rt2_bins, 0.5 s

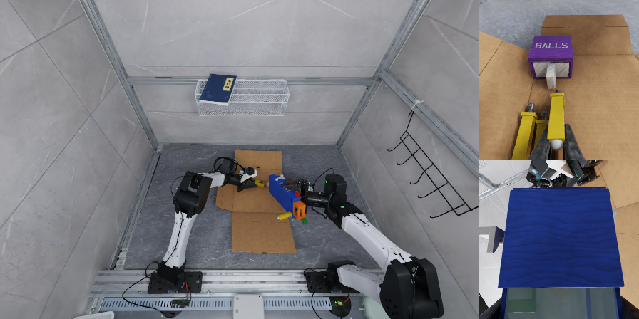R 266 -115 214, 28 94 -22, -45 -7 -89, 84. L 430 -24 28, -2 -92 -39, -100 2 0, 11. Camera -114 64 889, 64 -1 -77, 0 -100 1

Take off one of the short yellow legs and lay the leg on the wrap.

0 128 128 128 128 128 128 64 128 128 128 129 128 129 255
